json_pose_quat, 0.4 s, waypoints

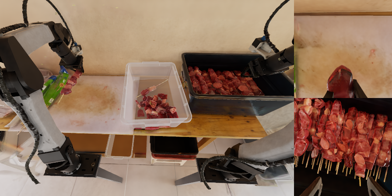R 336 -439 233, 47 5 -88, 22 -97 6, 68. L 441 396 153, 26 2 -97, 1 -100 -2, 25. Camera -75 -7 562, 62 3 -78, 4 -100 -1
{"right": {"position": [0.336, -0.439, 0.233], "rotation": [0.003, 0.963, 0.115, 0.243], "gripper": 0.068}, "left": {"position": [0.441, 0.396, 0.153], "rotation": [0.010, -0.992, -0.004, -0.129], "gripper": 0.025}}

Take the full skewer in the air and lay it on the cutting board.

{"right": {"position": [0.360, -0.514, 0.180], "rotation": [-0.039, 0.961, 0.124, 0.243], "gripper": 0.052}, "left": {"position": [0.450, 0.461, 0.079], "rotation": [-0.001, -0.993, 0.003, -0.122], "gripper": 0.000}}
